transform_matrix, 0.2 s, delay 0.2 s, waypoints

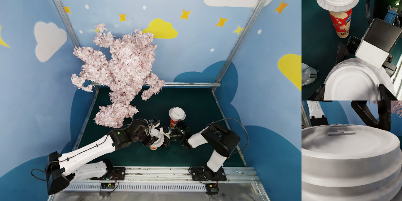R 180 24 129, -10 99 -12, 99 10 -3, 80. L 177 36 203, 38 -62 -68, -82 -57 6, 72. Camera -132 56 888, 64 -1 -77, 0 -100 1
right matrix: 0.017 0.995 -0.103 0.180 0.121 0.100 0.988 0.024 0.993 -0.029 -0.118 0.129; gripper: 0.080
left matrix: 0.427 -0.820 0.380 0.177 -0.537 -0.568 -0.624 0.036 0.728 0.063 -0.683 0.203; gripper: 0.072

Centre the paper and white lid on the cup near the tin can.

right matrix: 0.015 0.994 -0.105 0.178 0.121 0.102 0.987 0.024 0.993 -0.027 -0.118 0.129; gripper: 0.077
left matrix: 0.423 -0.821 0.384 0.185 -0.545 -0.569 -0.615 0.037 0.724 0.051 -0.688 0.201; gripper: 0.071
